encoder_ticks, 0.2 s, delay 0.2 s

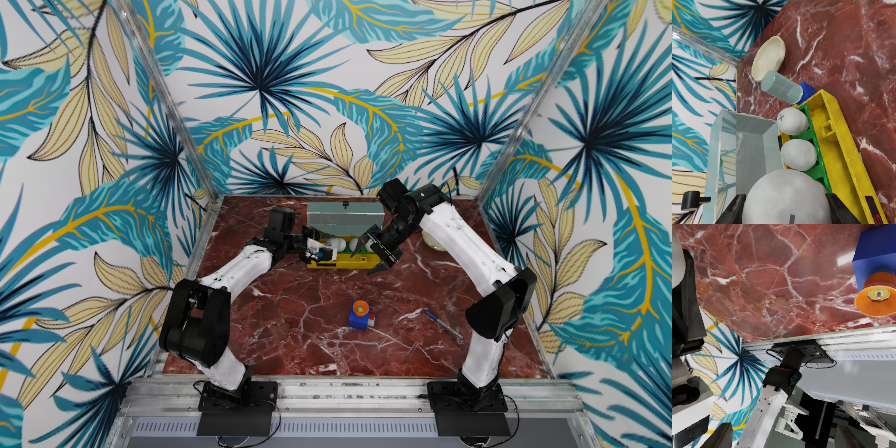R joints 32 108 114 -87 -39 71, 267 -21 257, -23 61 -76, -64 -68 -35, 58. L joints -16 93 62 -8 48 85, 371 60 187, 28 -86 -43, -67 14 -73, 44. Camera -106 55 889, 62 -1 -78, 0 -100 1
2409,3271,3350,1059,1606,2860,58,1860,3112,2756,1956,2589,3019,44

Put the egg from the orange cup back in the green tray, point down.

2409,3271,3350,1059,1606,2860,59,1877,3221,2957,1682,2537,2914,40
